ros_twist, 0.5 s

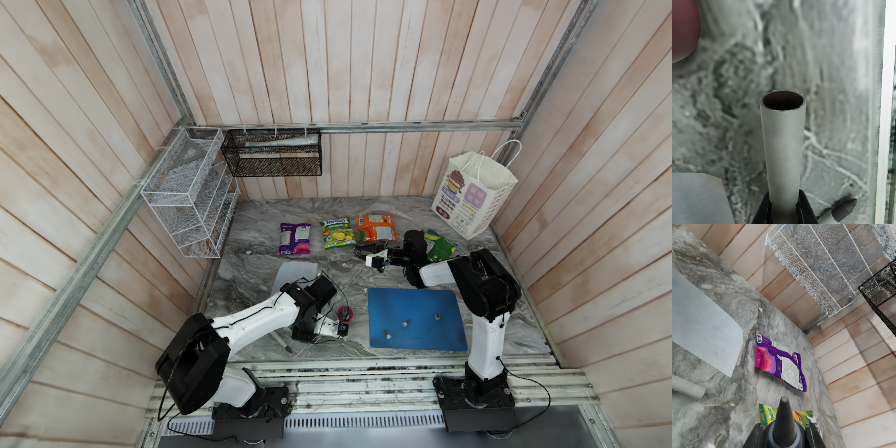R 397 -18 146, 27 96 -11, 67 -11 74, 24. L 175 145 60, 6 -2 -100, -97 21 -6, 13. Camera -117 61 905, 64 -1 -76, -3 -100 -2

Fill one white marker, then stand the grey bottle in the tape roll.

right_twist: {linear: {x: -0.008, y: -0.035, z: 0.070}, angular: {x: -0.04, y: -0.72, z: 0.01}}
right_gripper: {position: 0.000}
left_twist: {linear: {x: 0.069, y: -0.100, z: 0.065}, angular: {x: -0.60, y: -0.01, z: 0.28}}
left_gripper: {position: 0.000}
